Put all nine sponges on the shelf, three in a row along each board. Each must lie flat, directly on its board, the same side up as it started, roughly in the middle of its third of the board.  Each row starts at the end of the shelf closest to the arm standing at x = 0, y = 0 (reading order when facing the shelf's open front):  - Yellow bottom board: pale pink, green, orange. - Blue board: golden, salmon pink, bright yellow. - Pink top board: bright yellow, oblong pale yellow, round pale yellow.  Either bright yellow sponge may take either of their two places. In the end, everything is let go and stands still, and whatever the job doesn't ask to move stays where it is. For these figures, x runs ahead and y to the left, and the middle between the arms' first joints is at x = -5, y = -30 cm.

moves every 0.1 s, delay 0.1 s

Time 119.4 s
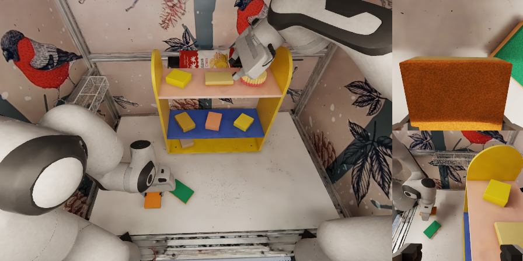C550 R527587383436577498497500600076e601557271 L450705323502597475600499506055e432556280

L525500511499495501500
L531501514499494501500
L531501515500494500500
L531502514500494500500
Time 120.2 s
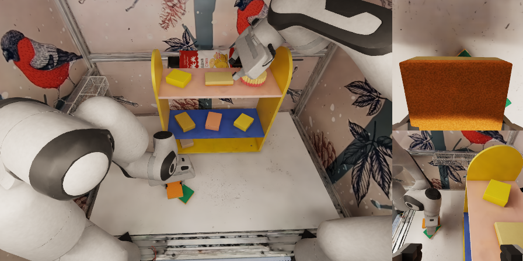C550 R527587383436577498497500600076e601557271 L473705334506597475598499522055e440559289

L524501512500494500500
L536501516500494500500
L523503508499497501500
L519502509500496501500
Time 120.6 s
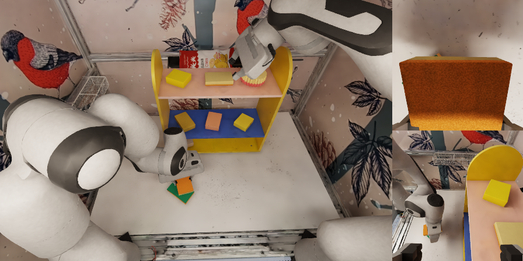C550 R527587383436577498497500600076e601557271 L483705339508597475596499528055e443561292

L523502513500494500500
L531502515500495500500
L531507513499494500500
L529507514500493501500
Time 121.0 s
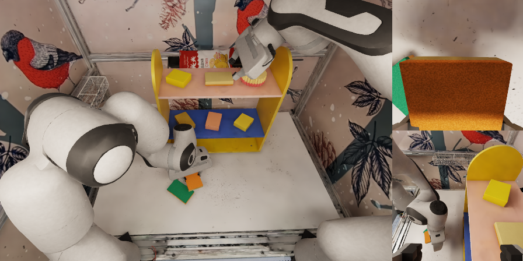C550 R527587383436577498497500600076e601557271 L493705344510596476593499536055e447564297

L524506511500495500500
L521514509500497500500
L515518508500496500500
L513517507501497500500
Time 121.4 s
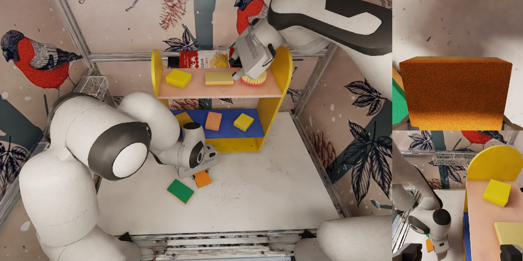C550 R527587383436577498497500600076e601557271 L502709349512596476591499542055e452568302

L507515502
L502513500500499500500
L500515500
L501513501
